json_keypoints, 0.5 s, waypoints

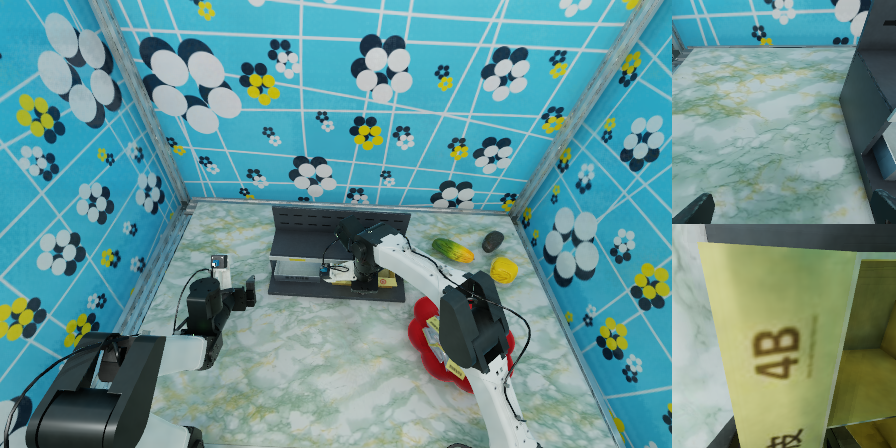R 416 -35 44, 20 -3 -98, 98 -1 20, 43. L 389 304 82, 92 2 -40, 2 -100 1, 93. Camera -51 45 797, 67 0 -74, 3 -100 3
{"right": {"points": [391.7, -31.9, 161.1, 385.0, -34.9, 37.3, 446.9, -35.3, 50.0]}, "left": {"points": [278.6, 301.6, 130.4, 389.9, 247.4, 82.9, 387.1, 360.1, 81.7]}}

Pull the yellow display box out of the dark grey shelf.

{"right": {"points": [341.0, -33.9, 171.2, 337.7, -34.1, 47.2, 398.4, -35.0, 61.2]}, "left": {"points": [278.6, 301.6, 130.5, 389.9, 247.4, 83.0, 387.2, 360.1, 81.8]}}
